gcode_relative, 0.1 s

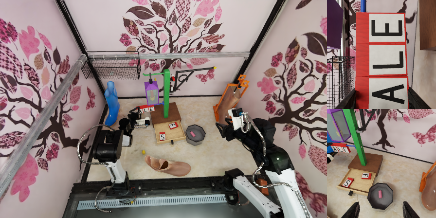R 217 -227 361, 85 35 -39, 38 -93 0, 54. L 451 233 182, 93 -36 0, -1 -3 -100, 65. Camera -137 84 911, 64 -3 -77, -4 -100 0

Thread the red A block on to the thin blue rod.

T1 G91 G1 X0.0 Y0.0 Z0.0 A0.0 B0.0 C0.0 S54.3
T2 G91 G1 X0.2 Y-2.6 Z0.5 A0.0 B0.0 C0.0 S24.1
